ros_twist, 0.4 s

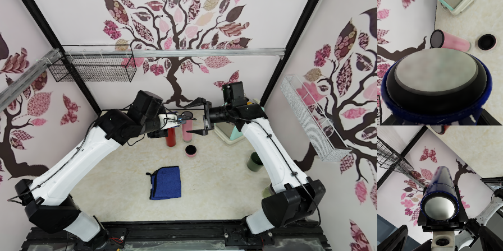R 338 -65 365, 17 93 -34, -77 -9 -63, 90. L 359 34 330, 69 -27 -67, -71 -10 -69, 66. Camera -58 -56 798, 64 -1 -77, -2 -100 0

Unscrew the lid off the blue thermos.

right_twist: {linear: {x: 0.026, y: 0.101, z: -0.042}, angular: {x: -0.04, y: 0.15, z: 0.04}}
right_gripper: {position: 0.091}
left_twist: {linear: {x: 0.000, y: 0.000, z: -0.001}, angular: {x: 0.00, y: 0.00, z: 0.00}}
left_gripper: {position: 0.025}
